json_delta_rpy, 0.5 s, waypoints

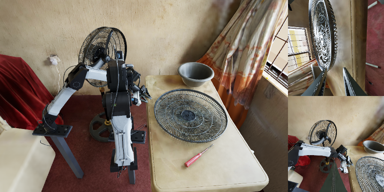R 45 -221 393, 96 20 -18, 19 -98 -3, 0. L 242 -333 75, -17 -79 -59, 3 60 -80, 39. Camera -529 -380 749, 77 7 -64, 9 -100 0

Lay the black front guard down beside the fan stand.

{"done": true}
